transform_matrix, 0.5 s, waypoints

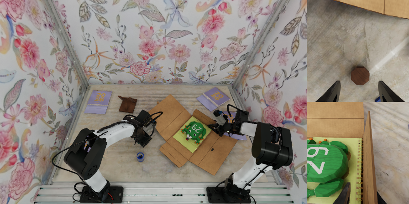R 371 -293 50, 53 61 -59, 74 -67 -2, 26. L 270 115 48, 19 -17 -97, -71 -71 -1, 57. Camera -136 65 878, 64 -1 -77, 0 -100 1
right matrix: 0.404 0.744 0.532 0.371 0.432 -0.668 0.606 -0.293 0.806 -0.015 -0.592 0.050; gripper: 0.026
left matrix: 0.683 -0.706 0.185 0.270 -0.685 -0.708 -0.172 0.115 0.253 -0.009 -0.967 0.048; gripper: 0.057

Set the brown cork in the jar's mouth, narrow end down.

right matrix: 0.404 0.743 0.533 0.371 0.431 -0.669 0.605 -0.293 0.807 -0.015 -0.591 0.050
left matrix: 0.681 -0.709 0.181 0.267 -0.688 -0.705 -0.172 0.116 0.249 -0.008 -0.968 0.018; gripper: 0.058
